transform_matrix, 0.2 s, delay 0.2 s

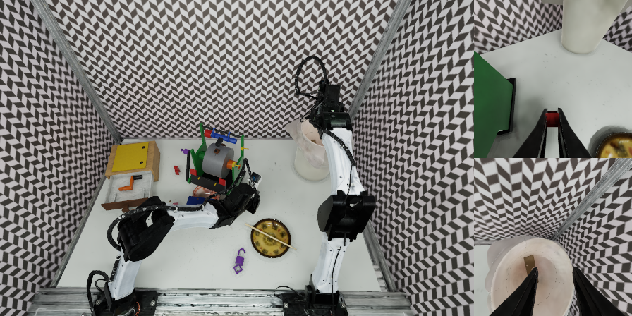R 556 -392 337, 75 -43 -50, -22 -88 43, 50. L 374 -126 82, 70 -48 -52, -57 -82 0, 15. Camera -103 -68 887, 63 2 -78, 1 -100 -1
right matrix: 0.627 -0.215 0.748 0.556 0.214 -0.877 -0.431 -0.392 0.749 0.431 -0.504 0.337; gripper: 0.050
left matrix: 0.428 -0.569 0.702 0.374 -0.299 -0.822 -0.484 -0.126 0.853 -0.002 -0.523 0.082; gripper: 0.015

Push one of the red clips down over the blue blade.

right matrix: 0.627 -0.215 0.749 0.556 0.213 -0.877 -0.431 -0.392 0.749 0.430 -0.504 0.337; gripper: 0.051
left matrix: 0.406 -0.595 0.694 0.373 -0.297 -0.804 -0.516 -0.140 0.864 0.004 -0.503 0.056; gripper: 0.000
